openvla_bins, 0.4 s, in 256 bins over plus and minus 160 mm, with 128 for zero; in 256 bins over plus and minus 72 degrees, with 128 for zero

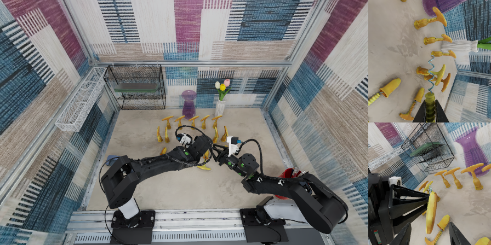R 146 126 788, -71 -53 46, 60 -12 79, 44. L 87 100 821, 26 -25 93, 40 -85 -34, 10. Camera 883, -1 -63 -78

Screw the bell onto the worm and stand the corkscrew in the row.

128 128 128 128 128 128 123 128 128 128 128 128 128 0
